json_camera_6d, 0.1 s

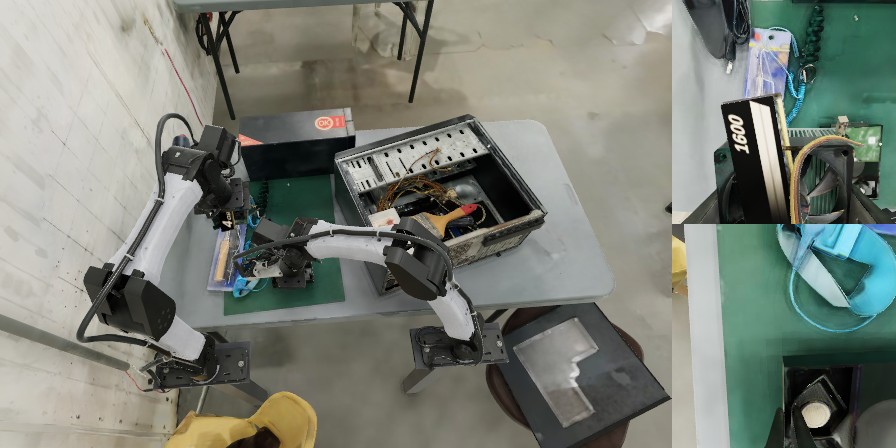R -128 145 984, -26 50 82, -13 -86 49, 3. L -252 -43 905, -3 22 98, 99 -11 6, 75. Camera 979, -1 -50 -87
{"right": {"position": [-0.128, 0.145, 0.984], "rotation": [-0.956, -0.020, -0.292, -0.130, -0.865, 0.485], "gripper": 0.003}, "left": {"position": [-0.252, -0.043, 0.905], "rotation": [-0.118, -0.970, 0.213, 0.992, -0.108, 0.059], "gripper": 0.075}}

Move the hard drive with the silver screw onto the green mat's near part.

{"right": {"position": [-0.128, 0.160, 0.982], "rotation": [-0.964, -0.015, -0.266, -0.120, -0.868, 0.482], "gripper": 0.000}, "left": {"position": [-0.251, -0.043, 0.905], "rotation": [-0.118, -0.970, 0.214, 0.992, -0.108, 0.057], "gripper": 0.068}}
